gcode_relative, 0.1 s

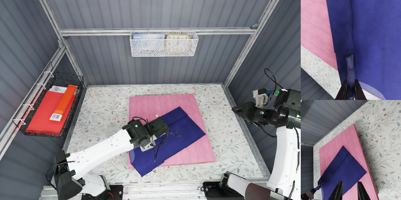R 260 -325 336, 68 32 -66, -19 -79 -58, 24. L 208 86 204, 47 -1 -88, -83 -35 -44, 12. Camera -111 73 882, 63 -2 -78, -3 -100 0

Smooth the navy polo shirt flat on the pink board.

T1 G91 G1 X0.0 Y0.0 Z0.0 A0.0 B0.0 C0.0 S23.1
T2 G91 G1 X-3.7 Y-2.0 Z-10.2 A0.3 B-1.3 C0.5 S0.0
